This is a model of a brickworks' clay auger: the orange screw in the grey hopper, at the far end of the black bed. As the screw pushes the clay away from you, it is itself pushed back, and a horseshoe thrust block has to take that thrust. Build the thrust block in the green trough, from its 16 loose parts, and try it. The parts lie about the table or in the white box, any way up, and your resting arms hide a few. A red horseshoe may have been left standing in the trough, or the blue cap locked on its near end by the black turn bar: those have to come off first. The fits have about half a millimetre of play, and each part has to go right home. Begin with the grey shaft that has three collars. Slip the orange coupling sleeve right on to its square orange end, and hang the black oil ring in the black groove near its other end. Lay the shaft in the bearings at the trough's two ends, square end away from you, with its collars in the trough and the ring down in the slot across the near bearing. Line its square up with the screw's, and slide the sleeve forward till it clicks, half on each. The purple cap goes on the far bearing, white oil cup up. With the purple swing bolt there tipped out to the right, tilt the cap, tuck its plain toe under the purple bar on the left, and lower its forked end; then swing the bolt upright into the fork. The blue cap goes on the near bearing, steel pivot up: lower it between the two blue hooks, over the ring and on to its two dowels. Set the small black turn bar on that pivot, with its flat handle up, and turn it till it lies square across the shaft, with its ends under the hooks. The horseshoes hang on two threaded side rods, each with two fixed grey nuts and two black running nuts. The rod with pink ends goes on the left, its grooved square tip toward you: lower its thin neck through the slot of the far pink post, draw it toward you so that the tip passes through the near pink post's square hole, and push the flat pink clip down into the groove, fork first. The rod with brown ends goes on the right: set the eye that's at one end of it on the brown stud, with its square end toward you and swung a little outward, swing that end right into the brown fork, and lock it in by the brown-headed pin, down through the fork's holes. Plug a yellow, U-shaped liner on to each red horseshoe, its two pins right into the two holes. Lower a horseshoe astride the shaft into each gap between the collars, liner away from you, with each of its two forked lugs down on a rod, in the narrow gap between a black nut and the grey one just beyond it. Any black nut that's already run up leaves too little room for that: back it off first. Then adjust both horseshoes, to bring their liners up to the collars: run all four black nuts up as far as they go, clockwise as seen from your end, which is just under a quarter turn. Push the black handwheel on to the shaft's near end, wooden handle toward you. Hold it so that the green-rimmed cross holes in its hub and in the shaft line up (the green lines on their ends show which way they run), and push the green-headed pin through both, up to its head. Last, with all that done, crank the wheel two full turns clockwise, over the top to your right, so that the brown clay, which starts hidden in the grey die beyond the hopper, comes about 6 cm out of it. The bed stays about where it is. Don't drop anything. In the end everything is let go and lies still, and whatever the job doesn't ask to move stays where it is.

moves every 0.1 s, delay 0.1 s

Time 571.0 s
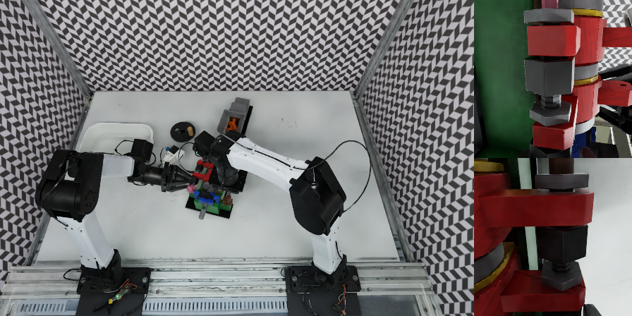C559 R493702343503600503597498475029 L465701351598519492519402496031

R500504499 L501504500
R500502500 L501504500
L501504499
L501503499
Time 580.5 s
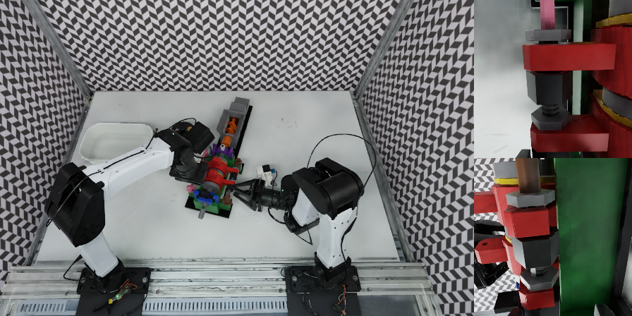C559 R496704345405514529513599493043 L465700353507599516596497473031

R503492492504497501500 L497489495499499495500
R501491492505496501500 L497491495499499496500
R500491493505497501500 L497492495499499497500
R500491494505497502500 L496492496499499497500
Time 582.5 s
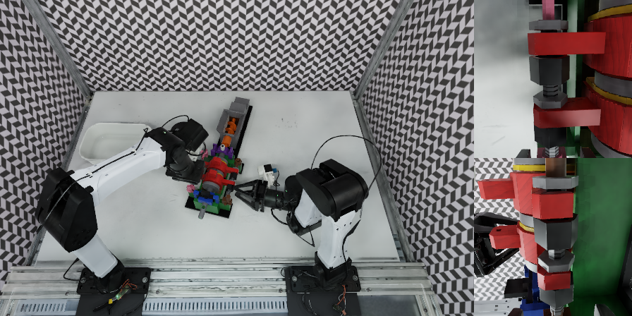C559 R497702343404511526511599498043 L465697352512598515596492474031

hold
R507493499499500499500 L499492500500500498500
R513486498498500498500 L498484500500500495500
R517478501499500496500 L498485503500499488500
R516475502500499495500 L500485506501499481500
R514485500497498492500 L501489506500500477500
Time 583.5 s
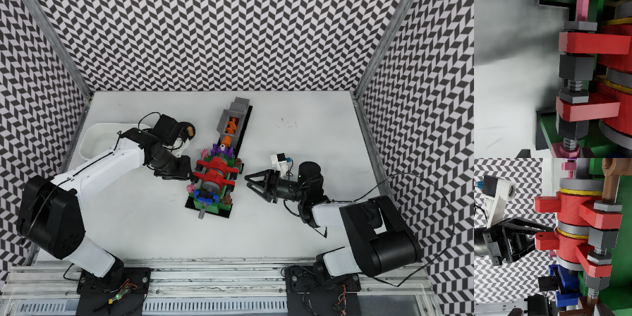C559 R507689346407520530521598499043 L459697353537592511592465483031

R515496496491498486500 L510492510502502472500
R516495496491499485500 L510496509501502472500
R517495495491499484500 L510500509500502473500
R518493495491499482500 L510498509501502472500
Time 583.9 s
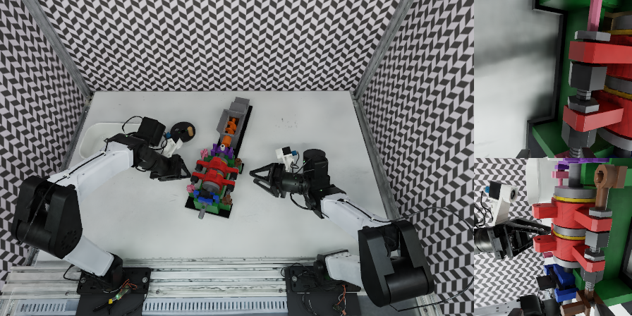C559 R512685348411535529535593494043 L457699355559580509581442489031

R519491494491499480500 L509498509501502472500
R518492494489499476500 L508499509500501472500
R517494492488499474500 L507499509499501472500
R514499491486499472500 L507498509500501472500
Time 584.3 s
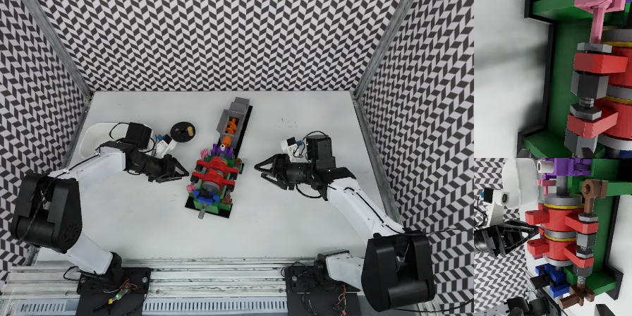C559 R516679351421554528553584490043 L456702357575565510566425494031

R512505490485499470500 L507497509500501472500
R507507489484499470500 L507495508501501472500
R506505491486500470500 L506494508501501471500
R504505493488502470500 L506493508501501471500
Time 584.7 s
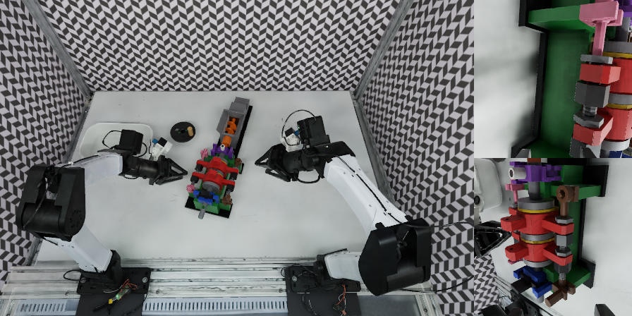C559 R516679352435573521572568483043 L456703359587549511549413497031

R502506494489502469500 L505492509501500472500
R498508495489503469500 L506491508501501475500
R496509497490504469500 L506489508502501477500
R493512497491505470500 L505488507503502480500
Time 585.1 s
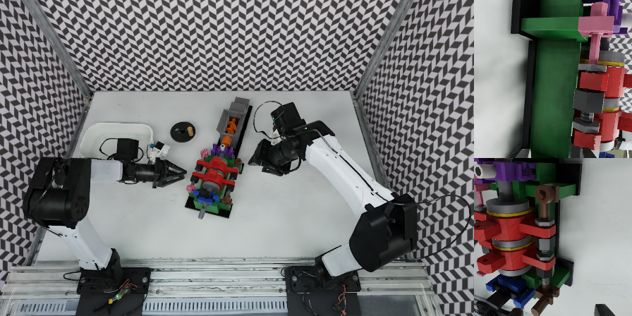C559 R511681354458590514588544481043 L456705360595530513530405502031

R491514497491505470500 L504489506503502482500
R489516497492505471500 L504489505503502485500
R490516498493505473500 L504490504504502488500
R493514496494505476500 L503490503504502490500
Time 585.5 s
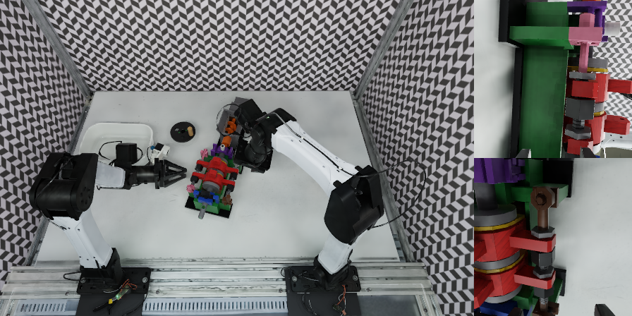C559 R502687355481598508596520479043 L457705361597517515517402503031

R503506494496505482500 L502490503504503493500
R505503494497504487500 L504491502504503494500
R506502494498504490500 L505492501504503496500
R501503495498503492500 L505494500504503496500
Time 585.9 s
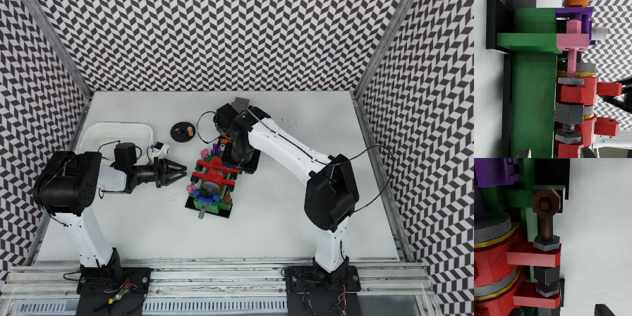C559 R499691356493600506597508476043 L457703363598513516513401501031

R499505495497502493500 L506495499503503497500
R500504494497502493500 L505497498503503497500
R501502495498502494500 L506497498503504497500
R501501495498501494500 L507498497503504497500
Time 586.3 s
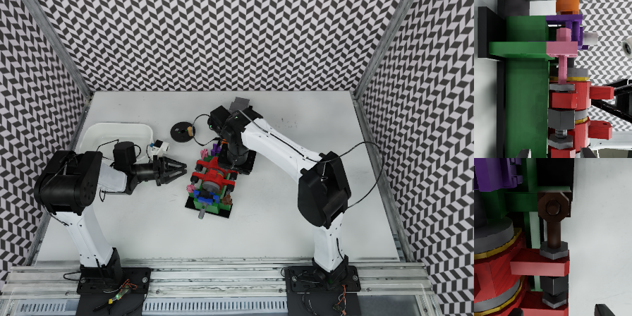C559 R497694356495600505597506475043 L457702364598511517511401500031

R500501495498501494500 L507498497502504497500
R501501495498501494500 L507498496502504498500
R504499494498501494500 L506498496502504498500
R506497494498501495500 L505499496502504498500
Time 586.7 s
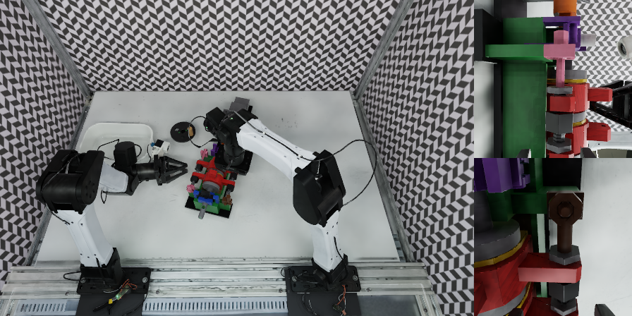C559 R495696356496600504597504475043 L458701364598511516511401500031

R507495494498501495500 L505499496502503498500
R507496494498501495500 L505499496502503498500
R507496494498501495500 L504500496502503499500
R506497494498501496500 L502499497502502499500
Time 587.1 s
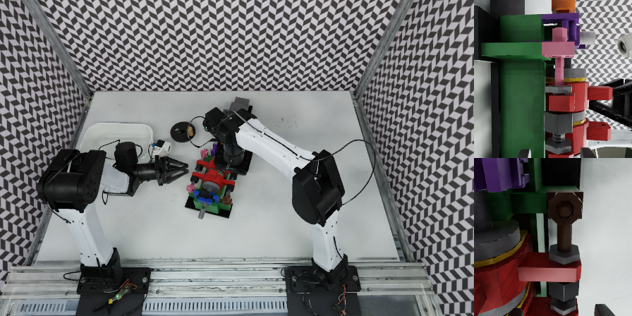C559 R496695356498600504597503475043 L459701363599509514509400499031

R505499495499500497500
R504500496
R502500498
hold
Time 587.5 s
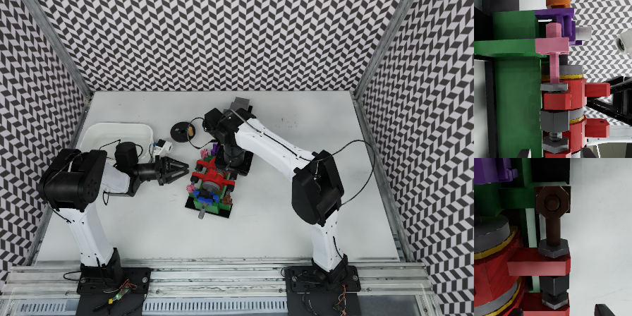C559 R497695355501600503597500475043 L459701363599508514509400497031

hold
hold
hold
R499508500500500500486 L507502502
R498515500500500500486 L513502503
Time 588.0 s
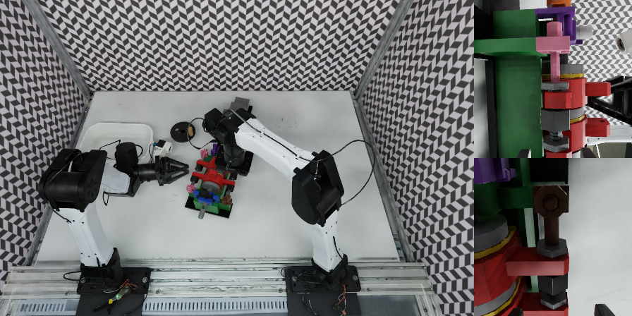C559 R497696354501600503597499475034 L460701363599508513509400498031

R497518501501500501493 L516502504
R495517504 L514500507
R494514506502500502500 L510498510501496501500
R493510506502500503500 L509498511502495501500
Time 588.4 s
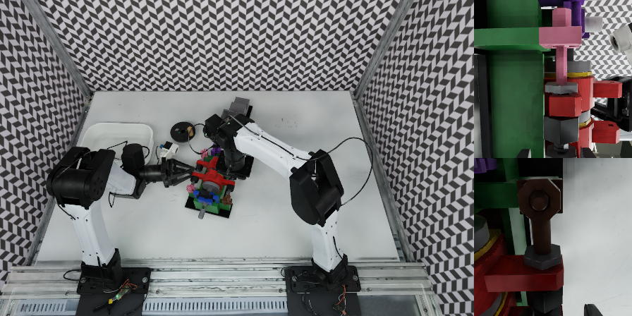C559 R498700354502600502597499475030 L464702362599508510508400499031

R495511505 L508498511502496501500
R496510504 L506498511502496501500
R497510503 L505498509501497500500
R497509503 L507498508
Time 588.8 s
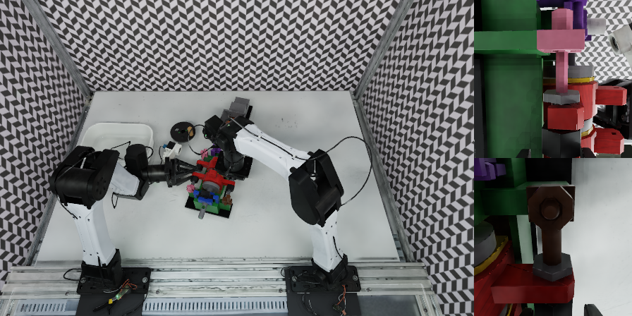C559 R497701354501600503597500475030 L467703362599508511509400499031

R497508503 L507498508502498500500
R498508502 L505497508
R498507502 L502498509
R498507502 L501498509502497501500
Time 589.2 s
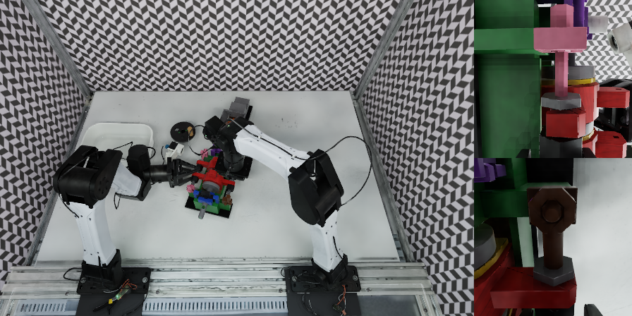C559 R497702354501600503597500475030 L468703362599508510508400499031

R497505503 L500498509502497501500
R497505503 L500498510502497501500
R498505502 L500498508
R499503501 L500499505
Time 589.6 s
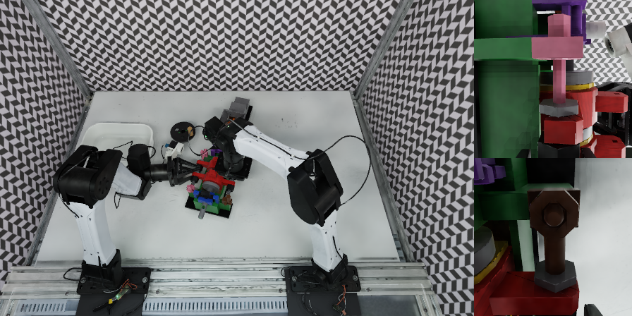C559 R496703355501600503597500475030 L468702363599508512509400498031

hold
hold
hold
hold
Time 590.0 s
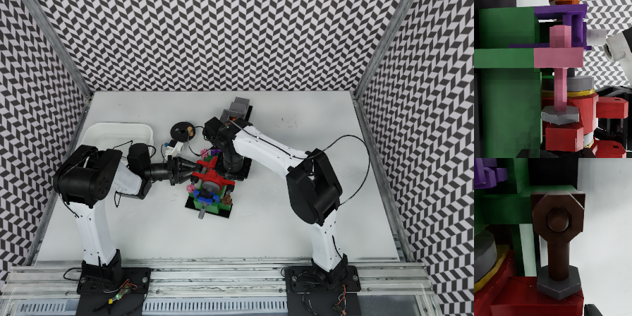C559 R496703355500600504597501475030 L468703364599509513509400498031

L500498500
L500498500
L500498500
L500498500
L500498500
L500498500
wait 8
R500499501 L500497500
R500498502 L501496500
R500498502 L501496500
